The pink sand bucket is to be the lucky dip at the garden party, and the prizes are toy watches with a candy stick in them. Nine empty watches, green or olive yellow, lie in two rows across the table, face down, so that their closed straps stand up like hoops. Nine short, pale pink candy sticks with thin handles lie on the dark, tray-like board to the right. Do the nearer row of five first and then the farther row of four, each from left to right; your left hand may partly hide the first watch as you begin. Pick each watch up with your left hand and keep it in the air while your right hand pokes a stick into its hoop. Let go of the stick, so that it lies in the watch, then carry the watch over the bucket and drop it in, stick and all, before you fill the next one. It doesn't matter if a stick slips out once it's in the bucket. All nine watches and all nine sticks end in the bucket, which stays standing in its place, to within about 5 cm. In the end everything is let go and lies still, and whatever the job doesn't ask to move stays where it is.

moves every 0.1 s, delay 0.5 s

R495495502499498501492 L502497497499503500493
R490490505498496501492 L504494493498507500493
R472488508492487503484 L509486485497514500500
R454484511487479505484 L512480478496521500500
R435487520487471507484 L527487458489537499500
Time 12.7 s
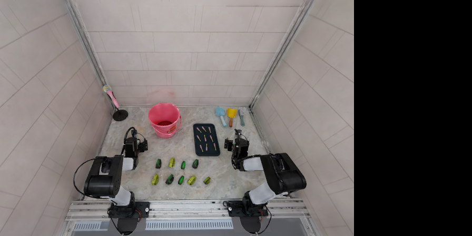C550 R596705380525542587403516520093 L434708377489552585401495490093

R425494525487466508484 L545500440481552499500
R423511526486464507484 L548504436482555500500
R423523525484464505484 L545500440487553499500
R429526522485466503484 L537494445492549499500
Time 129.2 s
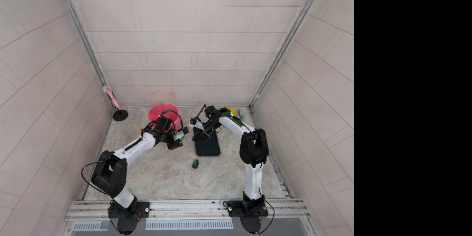C550 R522688365428564472502461408005 L506686363562574527473487595051

R491494500500498506496
R492495500500498505496
R494497500500499504496
R497499500
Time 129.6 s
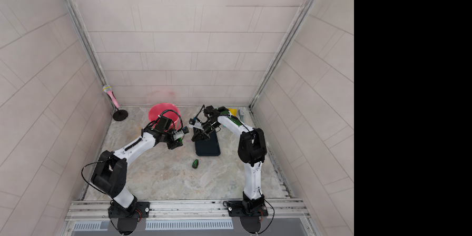C550 R522687364429564470504461408005 L506686363562573528473487595051

hold
hold
hold
hold
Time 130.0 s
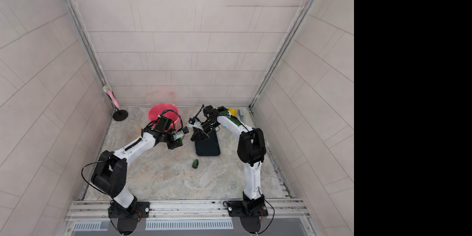C550 R520686364427560469507461408005 L506686363562573528473487595051

R498502499501499499496 L504501496500502500490
R496502497 L508501493
R492502492500497499496 L512501490500504501490
R489502489500496499496 L515501488500505500490
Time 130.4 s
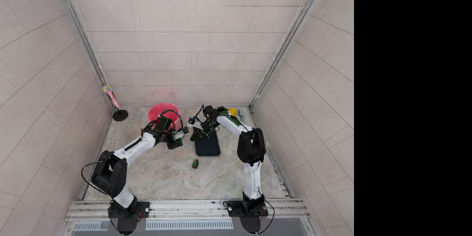C550 R519685364426559469508461408005 L506686363562573528473487595051

R488502487500495499496 L516501486500506500490
R488502487500495499496 L515501487500505500490
R491502490500496499496 L512501489500505500490
R493502492 L510501491500504500490
R497502496 L506501494
R500501498 L505501496
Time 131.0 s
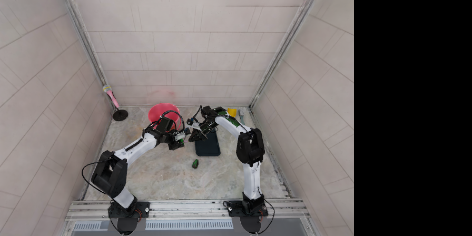C550 R516685361427559466512462408005 L509686360563574526476487596051

R501501499 L504501496
R501501499 L504501496
R501502499 L504501496
R501502499 L504501496
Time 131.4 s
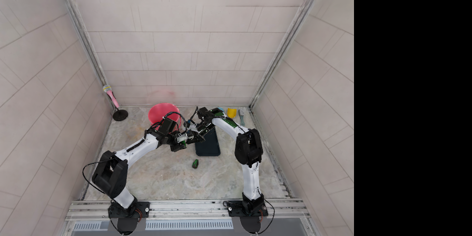C550 R513686358428559463515462409005 L511686358564574524479487597051

R501501499 L503501497
R501501499 L502501499
hold
hold
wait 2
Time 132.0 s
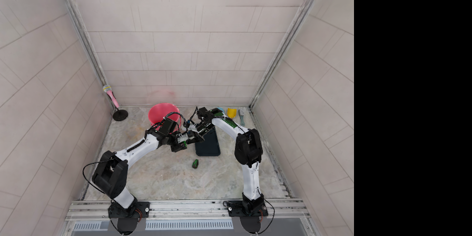C550 R513686358428559464515462409005 L512686357564574523480487597051

hold
R501500500500500499523
R501499500500500499523
R501499499501499500517
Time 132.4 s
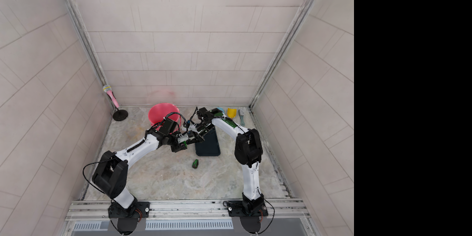C550 R513686358428559463515462409005 L512686357564574523480487597051

R501499500 L501498499
R508499500501498500500 L500499497
R515499501 L500499496499501500490
R528501513503502501500 L492499492497502501490
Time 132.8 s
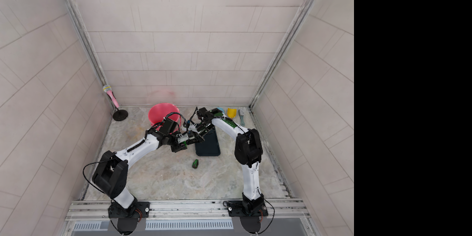C550 R513686358429559463515461409026 L512687358563574523480487597051

R537503524505506501500 L483499488495502503490
R540508544510519502500 L472487491494501504490
R536510557514529502500 L463474497494500504490
R531508559517535502500 L463451513498499502490
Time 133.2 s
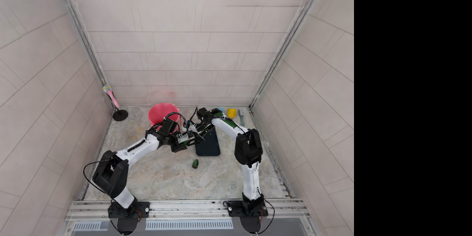C550 R514686357429559462516461409027 L512687357564574522480487597051

R528500563520538501500 L466439521500499500490
R529498563520539500500 L467444533502500499490
R531499564520541499500 L465460541501499500490
R534502564519541498500 L460488549498498502490
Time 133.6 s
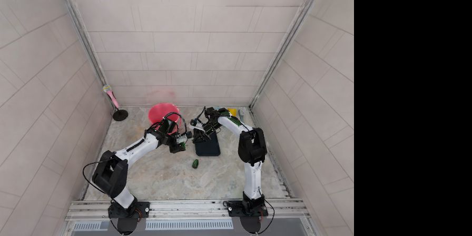C550 R526692367425561475501463407027 L508685357562576518481491598051

R537502564518542497500 L458502553497498502490
R538501563518541495500 L457508554498497501490
R539500560517541494500 L457508554498497500490
R536498553516537494500 L461508551500497500490
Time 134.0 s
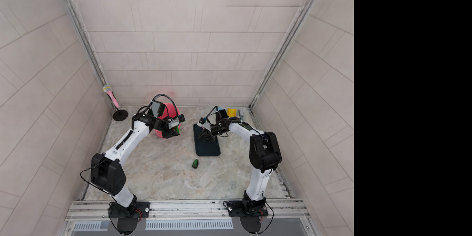C550 R536697378424565511466475410027 L498661372565570529477481596051

R533499547514533494500 L464508550501497500490
R527500539511527495500 L472515538500498500490
R523504533508522495500 L477521531500498500490
R515508523505515497500 L484524515497499500490
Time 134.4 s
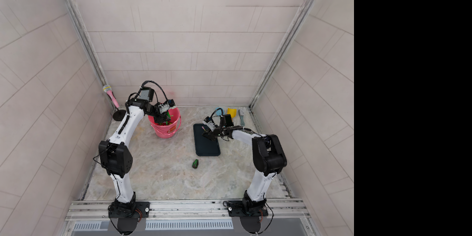C550 R546705391440568542433486427027 L485660394562570535471479594051

R508507516504509498500 L489522508496499500490
R503501513505505499500 L493513504
R501497512505503499500 L495507502
R501496511505502500500 L495505501
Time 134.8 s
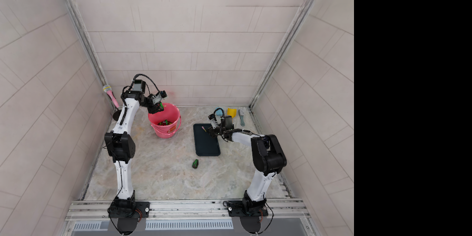C550 R555708401460568562414496449027 L474663412561568541467475591051

R501496510504502500500 L495505501
R501496510504502500500 L495505501
R501496510504502500500 L495505501
R500496509504501500500 L495505500
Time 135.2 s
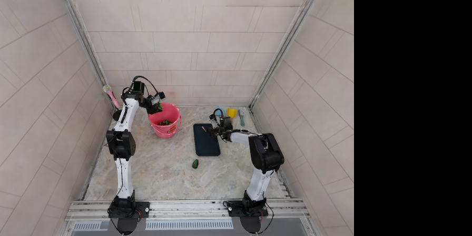C550 R556710402464568564412498453027 L473666413561569540467476591051

R500495507504501500500 L497504499
R500494506503500500500 L499502498
R499495504 L501502498
R499497502 L501502498
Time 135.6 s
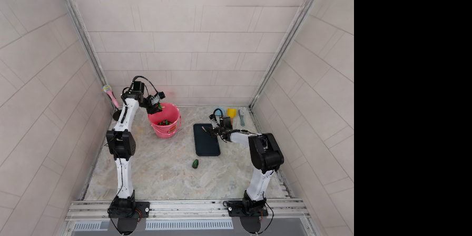C550 R556710403465568564411498454027 L473667414561569540467476591051

L500502498
hold
hold
hold
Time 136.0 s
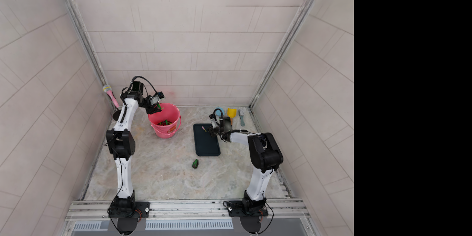C550 R556709405466566566411500454027 L472667414561569540467476591051

hold
R495501502501501500500 L501500500500500500538
R491502504 L500500500500500500538
R485509505502501501500 L500501497499500500524
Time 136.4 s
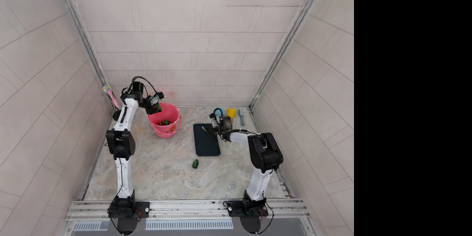C550 R556709405465566567411500454027 L472668414561569539467477592051

R483515506 L501502495498500500500
R489519504 L504498487495502500500
R494518503500501501500 L508495480492504500500
R500514502 L518485470493508500500
R502512500499501500500 L527479463495512500500
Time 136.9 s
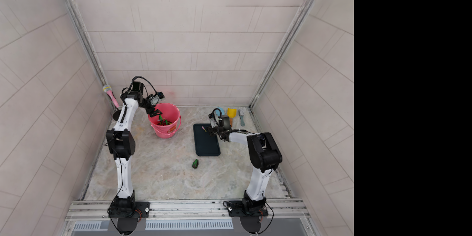C550 R553710406465565567411501454027 L472668414561569539467477592087

R502508500 L539485449495518501500
R502506499 L546487439496521501500
R502504499 L548487430496522501500
R502502499 L546484426497522501500
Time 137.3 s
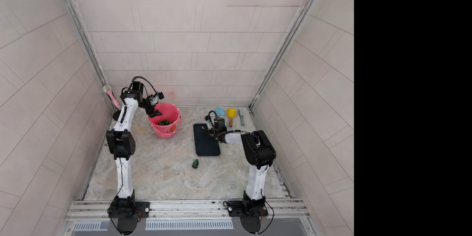C550 R550716406465566567412500453027 L472665411561570535468481593087

R502502499 L545487431500522500500
R502502499 L544495435501521500500
R502502499 L541514442501519500500
R502502499 L539526449503518499500
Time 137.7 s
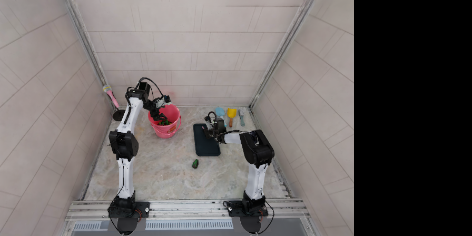C550 R550717406465566566412500453027 L486666395566574517487489599087

R501502499 L534537455503516499500
R501503499 L532542459504515499500
R501503499 L531543461504514499500
R501503498 L531544460504513498500
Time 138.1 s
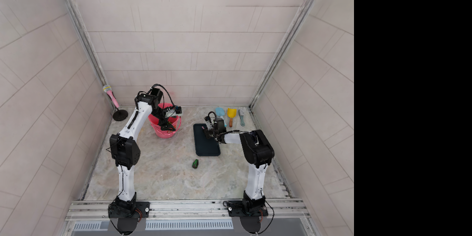C550 R550717406465566566412500453027 L503668371566575496513494599087

R501502498 L531542464504511498500
R501502498 L531541468504509498500
R501502498 L529534479505505498500
L526534486503502499500
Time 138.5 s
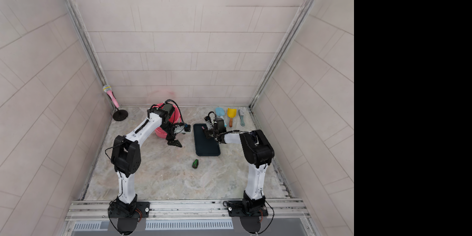C550 R550717407465566567411500454027 L511685356563576482528499596087

L520533492
L516535494500498502500
L514533496499497503500
L515529499500497503500
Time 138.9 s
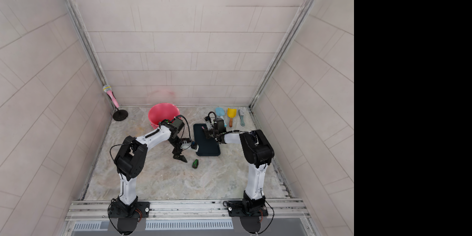C550 R550718406465566567411500454027 L521701341560575473542499591087

L513524499500498503500
L509519500499499503500
L504512501500498503500
L502506502500498502500
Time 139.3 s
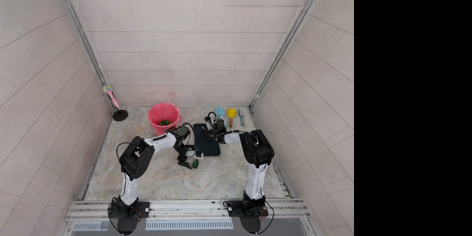C550 R550718406465566567411500454027 L526709339560575472543499590087

L502501503
L502500502
L501501502
L501500502
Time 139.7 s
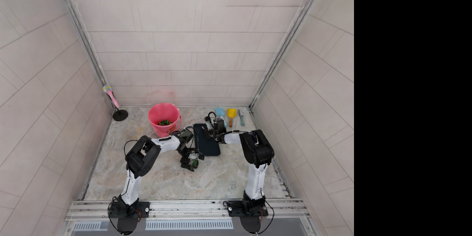C550 R550718406465566567411500454027 L529716338559575470543502590087

hold
hold
hold
hold
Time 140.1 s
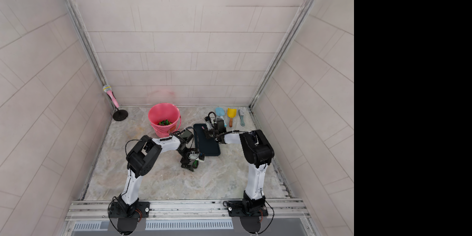C550 R550718406465566567411500454027 L530716338559575471543502590087

hold
hold
hold
R500500499500500500492 L500500500500500500492
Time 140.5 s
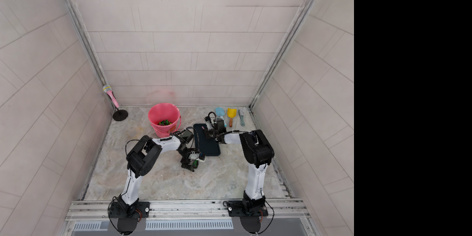C550 R550718406465566567411500454027 L530716339558576472542502591087

R500500499500500500492 L500500500500500500492
R500500499500500500485 L500499500500500500484
R499500499499500500487 L500499500500500500484
R499500499499500501490 L500499500500500500484
R499500499499499501494 L500499499500500500484
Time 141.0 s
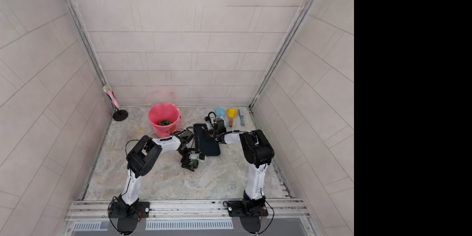C550 R550718407466566567411500454022 L530716339558576472541502591082

R498493500500499501495 L500493499500500500484
R498487500501499501500 L500487499500500500484
R497471502504499502500 L499472498499500501492
R495456504507498503496 L498459497499500501492
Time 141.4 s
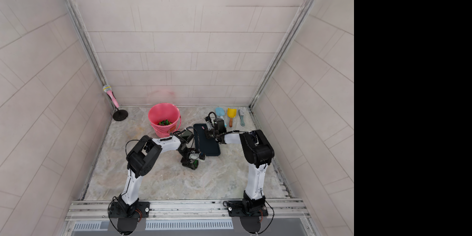C550 R551718407466566567411501455006 L530716339558576472541501591062

R480450485503483508496 L492444503499493501492
R465447467499468512496 L485435509499486501490
R460453455496461514496 L474444524502475500490
R461461450494458513496 L465457539506467498490
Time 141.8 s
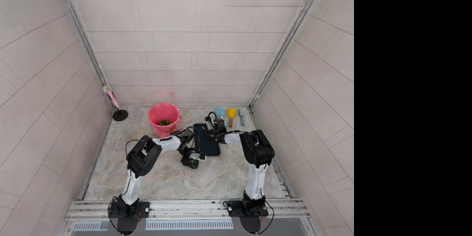C550 R551718406466567566411500455006 L530715339558577472541502591060

R465465451493459512496 L455474544507463499490
R467463452493460511496 L453484542506463500490
R468459452493461511496 L460486537506467500490
R470459451493461510496 L464485534507470500490
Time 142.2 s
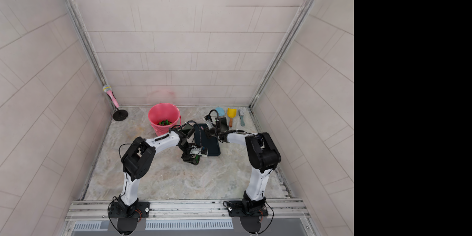C550 R543707395446567551425488435006 L528696344562576482529499596060

R471461452492462509496 L471486528507476500490
R470467451490461508496 L475487523506480500490
R472476454490464506496 L481491516505486500490
R476481458490468504496 L485493511504491500490
